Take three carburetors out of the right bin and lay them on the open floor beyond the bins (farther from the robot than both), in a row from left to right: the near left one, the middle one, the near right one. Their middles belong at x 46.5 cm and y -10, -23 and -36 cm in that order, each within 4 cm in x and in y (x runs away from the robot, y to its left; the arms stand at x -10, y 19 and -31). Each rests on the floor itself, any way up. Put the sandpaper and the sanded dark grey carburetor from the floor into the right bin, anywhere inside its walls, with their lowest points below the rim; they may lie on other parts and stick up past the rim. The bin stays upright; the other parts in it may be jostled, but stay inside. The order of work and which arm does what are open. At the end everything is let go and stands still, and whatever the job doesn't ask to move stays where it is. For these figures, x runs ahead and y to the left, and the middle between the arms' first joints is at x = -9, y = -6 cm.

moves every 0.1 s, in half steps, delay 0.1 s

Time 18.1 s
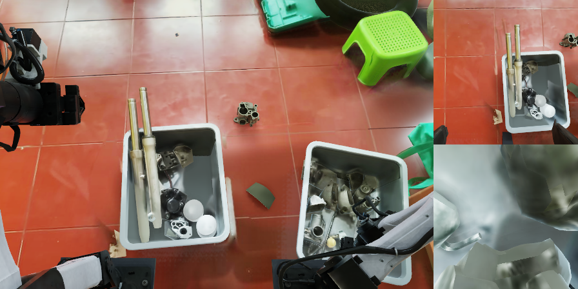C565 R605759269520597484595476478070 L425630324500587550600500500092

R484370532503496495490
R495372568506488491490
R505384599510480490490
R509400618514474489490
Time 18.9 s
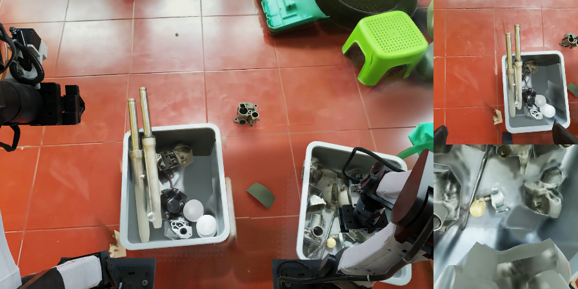C565 R597727287519597483598481501070 L425630324500587550600500500092

R496442625518468499490
R494450613516468499490
R491458610512466500490
R489468610511464502490
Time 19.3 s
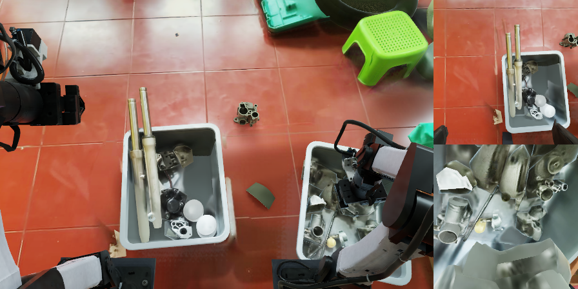C565 R596719306521597491597480517070 L425630324500587550600500500092

R486472607509462502490
R482476607509460502490
R483480609509458502490
R483482609509456502490
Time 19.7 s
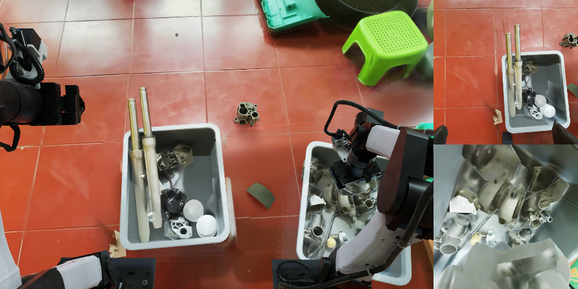C565 R593718321521598496593481533070 L425630324500587550600500500092

R480482608508456500490
R480482608508456500490
R479482610510456500490
R479482610510456500490
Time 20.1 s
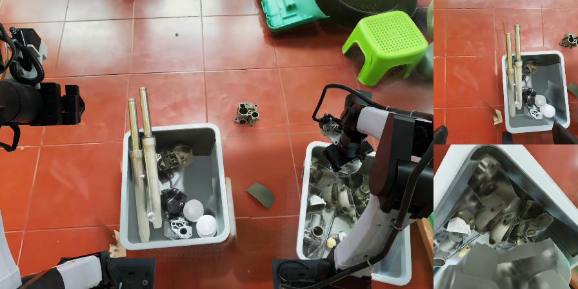C565 R591718335521598501585482550070 L425630324500587550600500500092

R479482610508454500490
R477482610508454500490
R477484610510454500490
R475484611510454498490
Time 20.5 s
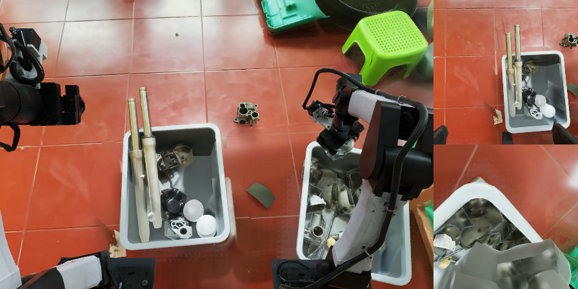C565 R589719350521598505573481565070 L425630324500587550600500500092

R474484609510454498490
R474492609510456498490
R476500607510458498490
R475506603510458498490
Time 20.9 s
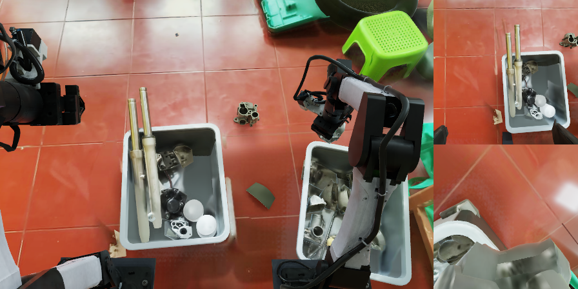C565 R586721363520597510561479576070 L425630324500587550600500500092

R476518594508460498490
R475524592508462498490
R477522582508468498490
R478528576510472498490
